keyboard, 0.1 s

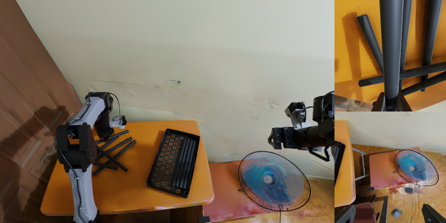R 410 510 342, 4 87 49, 100 -1 -6, 92. L -310 727 498, -16 98 -13, 59 -1 -81, 16. Camera 819, 0 73 69, 100 0 0

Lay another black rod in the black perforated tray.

L> r1 x16
